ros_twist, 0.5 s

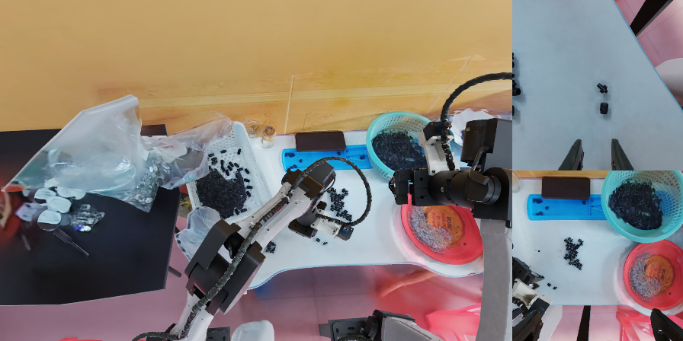R 276 -282 299, 47 -2 -88, -2 -100 1, 93. L 266 -112 46, -17 -30 -94, -83 56 -2, 26. Camera 48 52 844, 46 -2 -89, -6 -100 -1

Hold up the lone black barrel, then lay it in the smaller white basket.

right_twist: {linear: {x: 0.000, y: 0.000, z: 0.000}, angular: {x: 0.00, y: 0.00, z: 0.00}}
right_gripper: {position: 0.093}
left_twist: {linear: {x: 0.000, y: -0.001, z: 0.000}, angular: {x: 0.02, y: 0.00, z: 0.00}}
left_gripper: {position: 0.026}
